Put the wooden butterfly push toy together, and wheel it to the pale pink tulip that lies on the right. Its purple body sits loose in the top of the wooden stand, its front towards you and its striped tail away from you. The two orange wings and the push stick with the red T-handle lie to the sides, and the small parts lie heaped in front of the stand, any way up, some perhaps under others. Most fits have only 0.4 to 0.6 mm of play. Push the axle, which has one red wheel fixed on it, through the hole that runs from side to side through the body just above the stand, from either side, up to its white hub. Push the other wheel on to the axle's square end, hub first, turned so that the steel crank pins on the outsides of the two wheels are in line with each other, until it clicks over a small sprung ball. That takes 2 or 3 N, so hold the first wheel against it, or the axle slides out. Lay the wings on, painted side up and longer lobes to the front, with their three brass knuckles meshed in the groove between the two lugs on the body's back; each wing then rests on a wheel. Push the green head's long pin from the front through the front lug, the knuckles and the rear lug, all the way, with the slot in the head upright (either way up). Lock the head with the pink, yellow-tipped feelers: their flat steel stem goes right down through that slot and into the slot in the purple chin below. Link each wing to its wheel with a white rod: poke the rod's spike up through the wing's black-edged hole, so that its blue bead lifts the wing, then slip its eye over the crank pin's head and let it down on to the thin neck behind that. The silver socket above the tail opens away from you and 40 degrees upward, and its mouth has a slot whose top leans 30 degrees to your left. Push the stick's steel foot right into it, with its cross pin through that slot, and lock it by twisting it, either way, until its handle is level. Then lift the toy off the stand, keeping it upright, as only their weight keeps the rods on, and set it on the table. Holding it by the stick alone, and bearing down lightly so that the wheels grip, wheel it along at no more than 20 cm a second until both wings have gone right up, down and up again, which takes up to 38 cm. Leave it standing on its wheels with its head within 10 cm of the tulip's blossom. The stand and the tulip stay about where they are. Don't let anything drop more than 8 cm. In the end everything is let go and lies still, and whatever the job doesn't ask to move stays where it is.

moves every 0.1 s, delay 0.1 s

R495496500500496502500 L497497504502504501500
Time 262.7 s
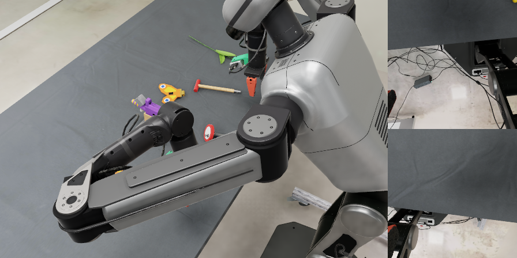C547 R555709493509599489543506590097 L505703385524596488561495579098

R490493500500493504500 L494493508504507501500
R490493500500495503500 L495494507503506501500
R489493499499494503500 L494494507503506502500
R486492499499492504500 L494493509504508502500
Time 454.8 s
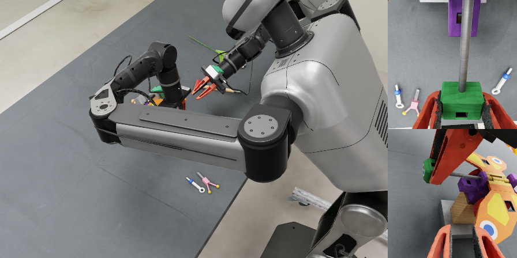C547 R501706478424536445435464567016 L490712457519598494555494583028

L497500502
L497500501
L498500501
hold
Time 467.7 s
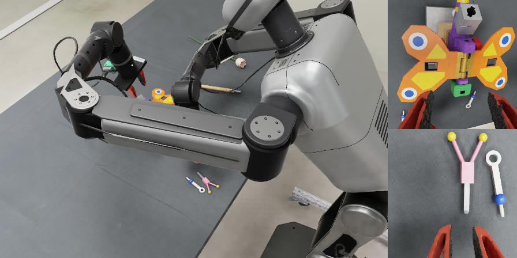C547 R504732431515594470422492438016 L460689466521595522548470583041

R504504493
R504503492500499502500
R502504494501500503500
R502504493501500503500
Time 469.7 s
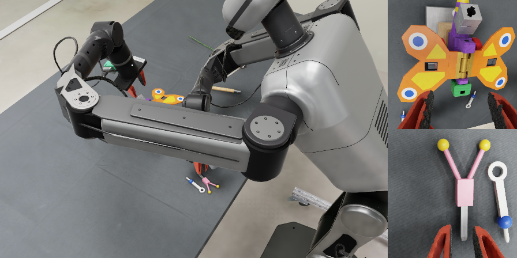C547 R506738426506596473422488439016 L460689466521595522548470583041

R500502498
R499502498501500501500
R499501498
R499500497
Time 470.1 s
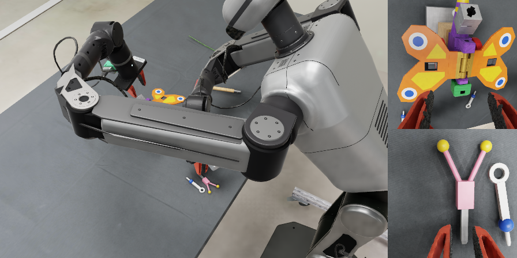C547 R506739426506596474422488439016 L460689466521595522548470583041

hold
hold
hold
hold
R500501499
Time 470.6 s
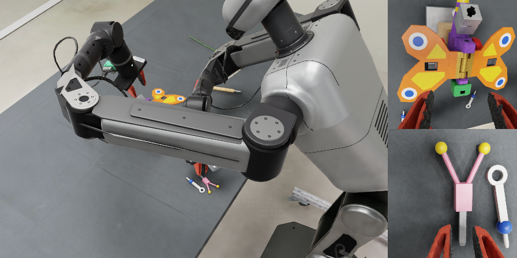C547 R506739426505596474422488439016 L460689466521595522548470583041

R500502499
R501503498
R501503498
R501503498
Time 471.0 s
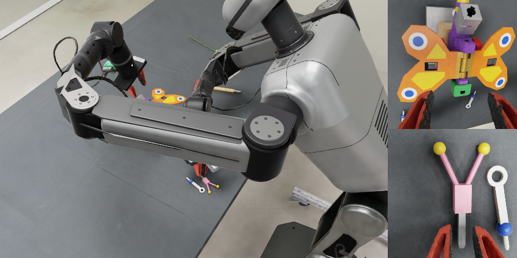C547 R506739425505596474422488439016 L460689466521595522548470583041

R500503499499500501500
hold
R501502499
R501502499
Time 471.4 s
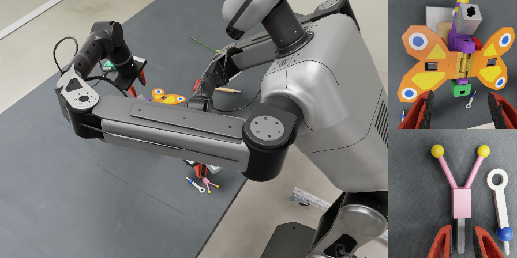C547 R506740425504596474422487439016 L460689466521595522548470583041

R501502498
R500502499
R500503499
R500503499
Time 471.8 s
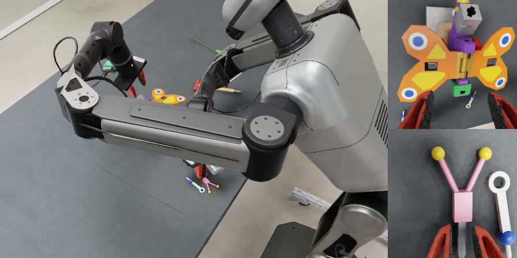C547 R506741424504596474422487439016 L460689466521595522548470583041

R500502499
R500501499500500500483
R500501499500500500483
R500500499500500500494
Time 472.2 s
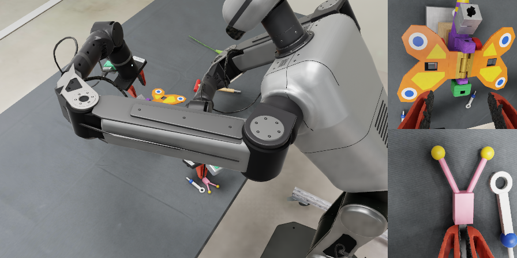C547 R506742424504596474422487439005 L460689466521595522548470583041

R500500500500500500495
R500500500500500500495
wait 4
R500494500 L500497495
R500489500 L500493490
R499485500 L500491487
R498484500 L497489487
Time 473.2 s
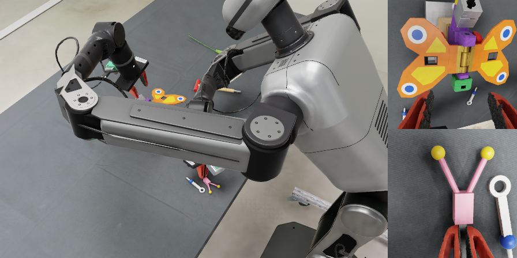C547 R507740424505596473421487440005 L461688463522595522549470582041

R498485501 L498489487
R499487501 L499489487
R498489501 L499489486
R498489501 L499489486
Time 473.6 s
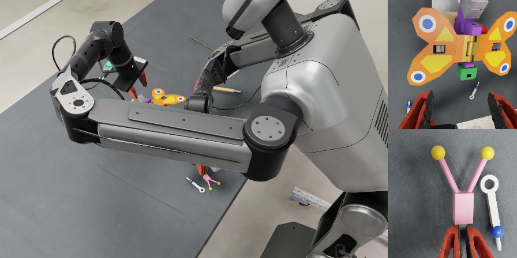C547 R507736424505596473422487439005 L462684459522595522549470582041

R499489501 L498489486
R499488501 L498489486
R499492501 L498492491
R499495501 L498495494
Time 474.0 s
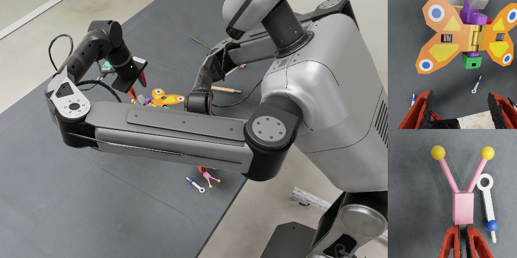C547 R507733424505596473422487439005 L462681455522595522549469582041

R500497500 L499496495
R500497500 L499496495
R499497500 L498496495
R499497500 L499496495
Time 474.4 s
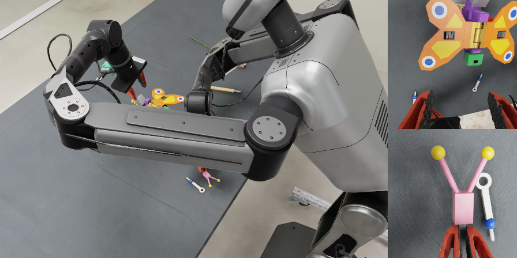C547 R507733424505596473422487439005 L462680454522595522549469582041

L499496496
L498496496
L498497496
L499497496
